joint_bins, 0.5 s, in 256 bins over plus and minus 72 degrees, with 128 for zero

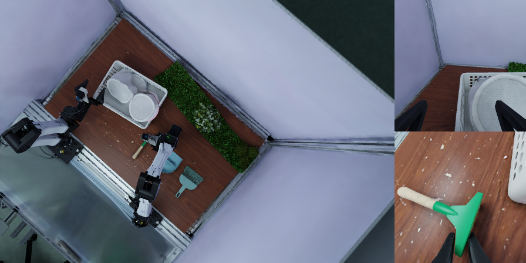R joints 20 131 95 -68 -41 -94, 315 -70 31, -40 55 -74, 90 40 -19, 20. L joints -6 84 10 72 -19 3, 350 328 152, 97 24 -4, 24 -97 -6, 93. Camera 482 -261 1391, 3 3 -100, 66 -75 0

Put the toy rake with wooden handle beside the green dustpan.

128 128 128 128 128 128 45 128 128 128 128 128 128 255
